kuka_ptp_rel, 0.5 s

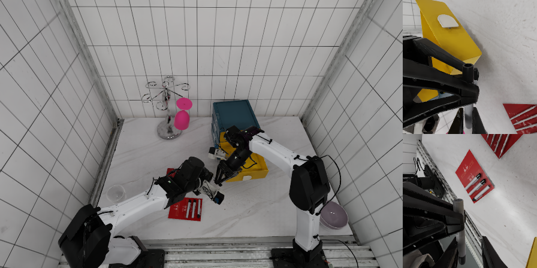R joints 32 114 97 -75 -43 -8, 256 -8 159, -39 57 -73, 49 -54 -68, 29. L joints -44 76 47 -10 1 91, 273 29 167, 54 -56 -63, -43 46 -78, 9. Camera -125 73 906, 64 -1 -77, -1 -100 1

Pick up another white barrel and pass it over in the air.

R: PTP_REL {A1 -0.06, A2 0.00, A3 0.02, A4 -0.05, A5 -0.16, A6 0.04}
R: GRIP(29.9)
L: PTP_REL {A1 -0.05, A2 -0.04, A3 0.02, A4 -0.07, A5 -0.06, A6 -0.03}
L: GRIP(0.0)
